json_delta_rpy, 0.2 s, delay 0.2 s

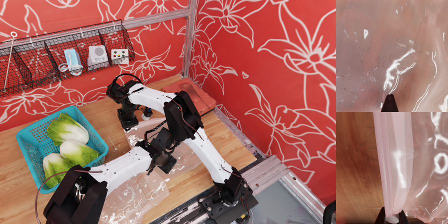R 451 -73 59, 10 17 -98, -100 2 -9, 15. L 230 -171 18, 18 -38 -91, -93 -36 -3, 0. Camera -88 2 742, 59 -32 -75, -47 -88 1

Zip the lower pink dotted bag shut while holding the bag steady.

{"right": {"position": {"x": 0.3, "y": -0.5, "z": -0.2}, "rotation": {"roll": -0.1, "pitch": 0.1, "yaw": 0.0}, "grip": 0.14}, "left": {"position": {"x": 0.3, "y": -0.2, "z": -0.1}, "rotation": {"roll": 0.0, "pitch": -0.3, "yaw": 0.1}}}
